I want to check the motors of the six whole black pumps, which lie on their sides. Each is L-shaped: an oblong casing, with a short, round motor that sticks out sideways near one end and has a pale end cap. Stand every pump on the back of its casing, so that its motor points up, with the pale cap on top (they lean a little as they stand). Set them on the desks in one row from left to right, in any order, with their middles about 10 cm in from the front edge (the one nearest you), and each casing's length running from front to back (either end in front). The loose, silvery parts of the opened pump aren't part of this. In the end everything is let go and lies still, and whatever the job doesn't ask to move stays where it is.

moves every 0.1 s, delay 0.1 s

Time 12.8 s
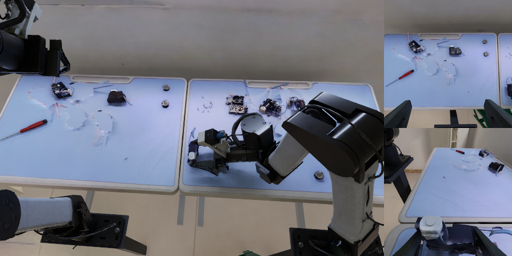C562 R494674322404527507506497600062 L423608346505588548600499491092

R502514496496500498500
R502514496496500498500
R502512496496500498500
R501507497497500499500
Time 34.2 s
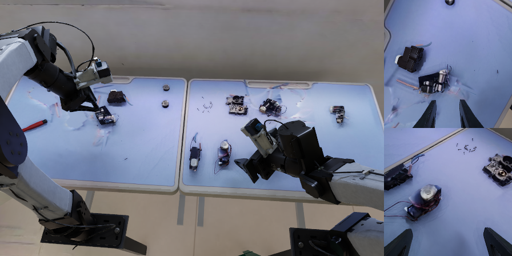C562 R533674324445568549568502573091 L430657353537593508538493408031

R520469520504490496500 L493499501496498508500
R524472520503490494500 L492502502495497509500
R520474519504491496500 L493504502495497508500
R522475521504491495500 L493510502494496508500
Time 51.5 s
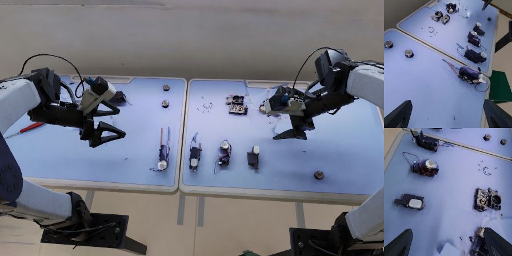C562 R549663339434575502486485598091 L450654337580558514535474410091

R512502524510491475500 L479505540487484518500
R512502523510491475500 L482506539487484518500
R512502523509491475500 L484507538487484518500
R513502523509491475496 L485507537488484518500
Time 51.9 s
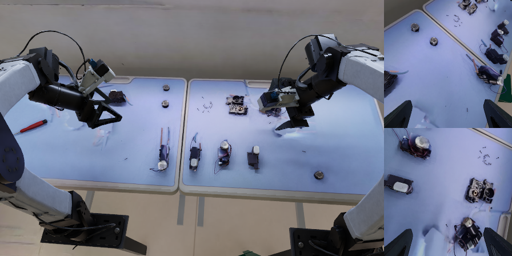C562 R551664346450587503474482595091 L445656349568572515552468420091

R513502523510491475500 L485507536488484519500
R513501521510491475500 L485506535489484519500
R513501520510491475500 L486507533489484519500
R513501520510491474500 L487507531489483519500
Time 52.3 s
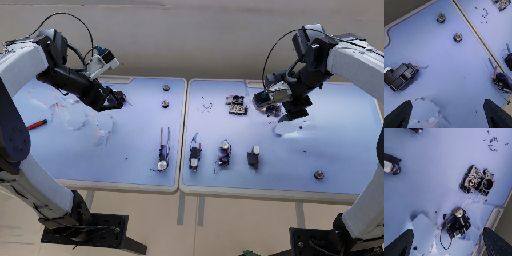C562 R553665352469595507463481591089 L442659359553583513567468433091

R513501520510492474500 L488507529489483519500
R513500520510492474500 L488507528489483519500
R513499519509492474500 L488507527490483519500
R513499519510491474500 L489507525490484519500
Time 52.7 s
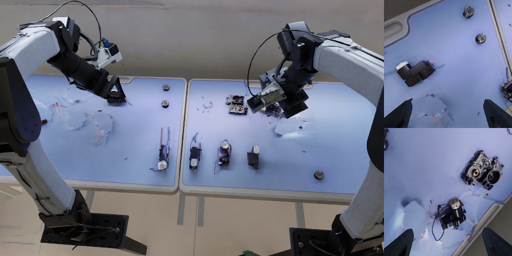C562 R555666356488599511452485587089 L440662366538592506580470448091

R512499518510491475500 L490507523491484519500
R511497515508494480500 L491503519495488515500
R511497514508494480500 L492503517496488515500
R510496515509494481500 L492502516495489515500
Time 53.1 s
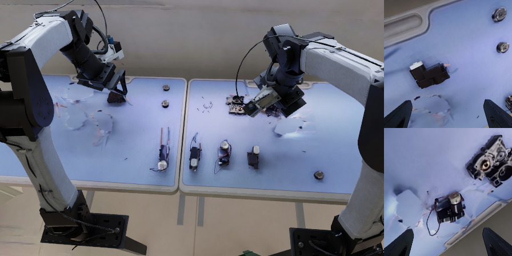C562 R556668358505599516444490582089 L438665371525597499590477462091

R508496514508494482500 L494502516496490514500
R508497510507494481500 L494504514496490514500
R508499510507494480500 L494504512496490515500
R508498509507494481500 L495503512496491514500
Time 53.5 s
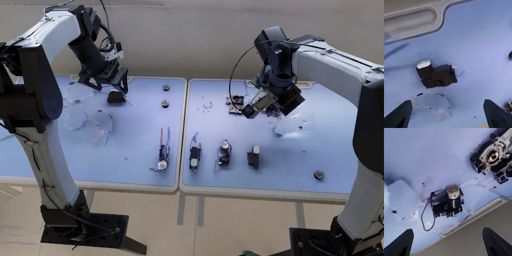C562 R557668361517596523439492579089 L437667373515598492595483473091

R509500506507493479500 L495503511495489516500
R511501504507493476500 L495503511494488517500
R511501501505494480500 L495502511497490515500
R510500501503496485500 L495501511501494511500
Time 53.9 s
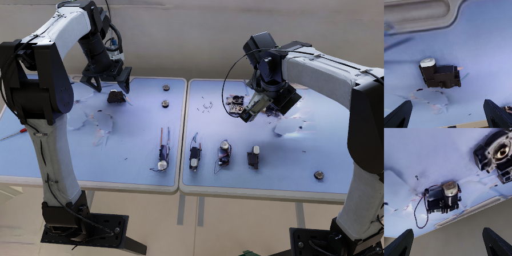C562 R557669363529591531433496574089 L437669373506598483598491484091

R510498501502498489500 L495497509503497508500
R508498501501498491500 L496495509503499507500
R507498501501498492500 L497496508503500506500
R506499501501498493500 L497497508503500505500
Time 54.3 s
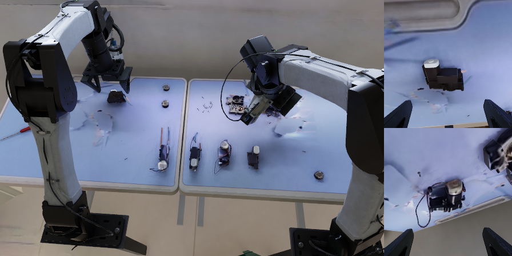C562 R558669363534589532432499574089 L437670374503598482599495488091

R505499500501499494500 L498499506502501504500
R503500500500499496500 L499499504502501503500
L500500502
hold
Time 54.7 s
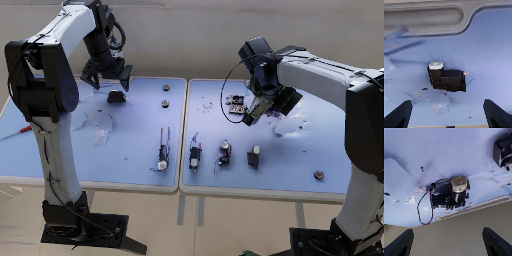C562 R559668363538586533431502573089 L436669375499599484599499487091

hold
hold
hold
R498509499 L500509501498499500500
R497518499 L500519501497498500500
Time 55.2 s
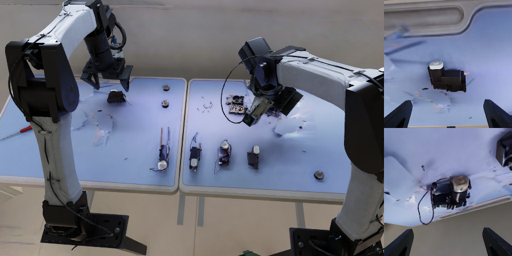C562 R560668363538586533431502572089 L436669375498599484599500487091

R497527498 L500527502495497500500
R499530496 L500530501495496500500
R500525497 L500525500495496500500
R500519498 L500518501495496500500
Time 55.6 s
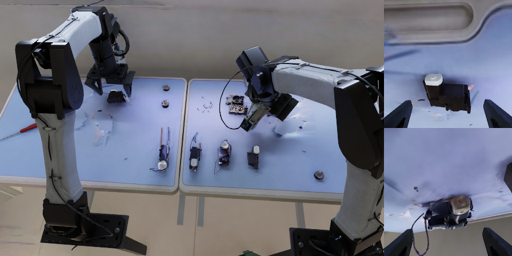C562 R559676363538586533431503572089 L436677375497598478599500489091

R500511500 L500511501497497500500
R500507500 L500507502
R500504500 L500502501
R500503500
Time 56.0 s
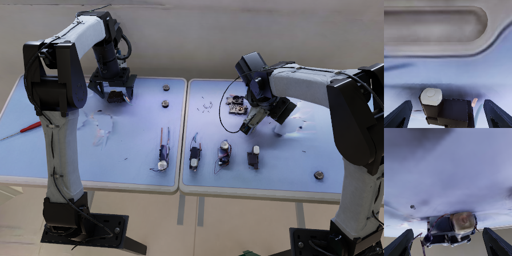C562 R559680363538586533431503572089 L436681376497597476600501491091

R500502499501501501494 L500501500500499499494
R500502499501501501494 L500501500500499499494
R500501499500501501488 L500501500500499499488
R500500500501501501488 L500501499499499499488
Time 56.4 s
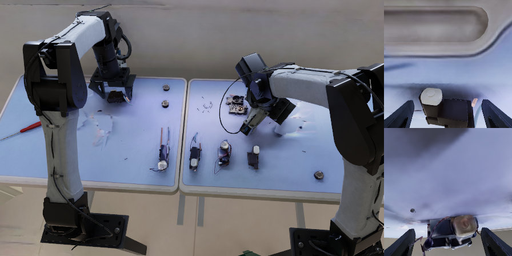C562 R559681363538586533431503572081 L436681376497597476600501492084

R500500501501501501488 L500501499499500499488
R500500500500501501488 L500501500500500499488
R500500500500501501488 L500501501500500499488
R500500500500501501488 L501501500500500499488
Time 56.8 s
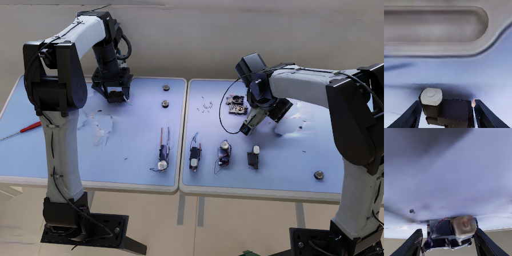C562 R559681363538586533431503572064 L436681376497597476600501492065

R500500500500501501488 L501501500500500499488
R500500500500501501488 L501501500500500499488
R500500500500500500488 L501501499500500500494
R500500500500500500488 L500500499500500500494
